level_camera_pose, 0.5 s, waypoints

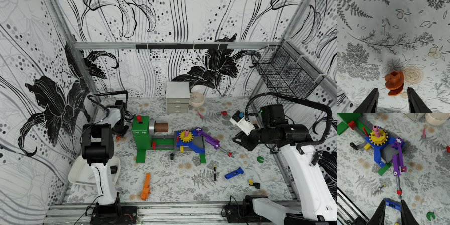R 295 612 368, -37 83 42, 75 0 66, 24. L -305 839 532, -24 97 8, 92 26 -30, 41. Camera 884, 0 77 64, 100 0 0
R574653342463583542575500566024 L424710383476597508592526470041

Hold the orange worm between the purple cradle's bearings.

R574653342463583542575500566023 L423715382476597508592526470041
